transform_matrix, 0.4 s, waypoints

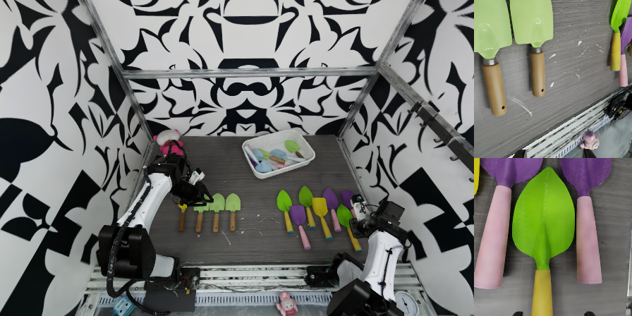R 163 -418 98, 41 -20 -89, 4 -97 24, 40. L 236 177 172, -1 -63 -77, 0 -77 63, 38. Camera -120 64 884, 63 -1 -78, -1 -100 0
right matrix: 0.909 0.043 0.415 0.163 0.139 -0.969 -0.204 -0.418 0.393 0.243 -0.887 0.098; gripper: 0.040
left matrix: 1.000 0.005 -0.015 0.236 -0.006 -0.774 -0.633 0.177 -0.015 0.633 -0.774 0.172; gripper: 0.038

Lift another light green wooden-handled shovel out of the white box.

right matrix: 0.918 0.118 0.378 0.254 0.172 -0.979 -0.111 -0.380 0.357 0.167 -0.919 0.145; gripper: 0.041
left matrix: 1.000 0.006 -0.016 0.236 -0.006 -0.775 -0.632 0.177 -0.016 0.632 -0.774 0.172
